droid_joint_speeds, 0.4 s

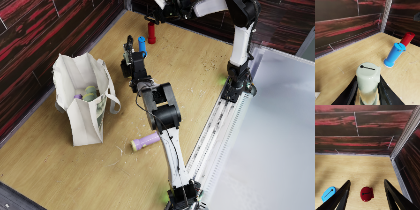R joints -17 98 60 14 -19 -7, 495 -391 178, 92 7 -39, 7 -100 -1, 72. L joints -44 134 91 24 -4 -2, 477 -139 100, 72 -61 -34, -64 -76 0, 36. Camera -17 518 969, 25 -48 -84, -89 -46 0

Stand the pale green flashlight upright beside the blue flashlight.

[-0.01, 0.00, 0.00, 0.00, -0.01, -0.01, 0.20, 0.00, 0.24, 0.13, 0.34, 0.04, 0.01, 1.00]
